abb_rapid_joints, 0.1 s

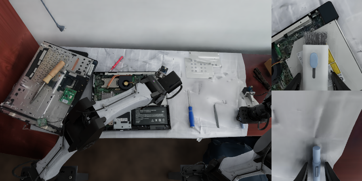R joints -40 98 56 -45 -3 -41, 230 -492 14, 8 1 -100, 1 -100 -1, 31. L joints -56 136 115 -54 -20 -26, 339 -90 43, 42 -1 -91, -42 -89 -18, 56. Camera 4 5 852, 39 -4 -92, -1 -100 4
T_ROB_R: MoveAbsJ [-40.2,98.4,56.0,-44.7,-3.3,-41.1], vmax, fine, tool0;
T_ROB_R: g_MoveTo 30.7;
T_ROB_L: MoveAbsJ [-56.2,135.9,114.9,-53.7,-19.8,-26.5], vmax, fine, tool0;
T_ROB_L: g_MoveTo 55.9;

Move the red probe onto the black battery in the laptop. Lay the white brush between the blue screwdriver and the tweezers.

T_ROB_R: MoveAbsJ [-38.2,93.9,61.4,-54.6,-3.2,-37.6], vmax, fine, tool0;
T_ROB_R: g_MoveTo 48.4;
T_ROB_L: MoveAbsJ [-55.8,133.6,120.9,-61.7,-20.1,-25.9], vmax, fine, tool0;
T_ROB_L: g_MoveTo 50.6;
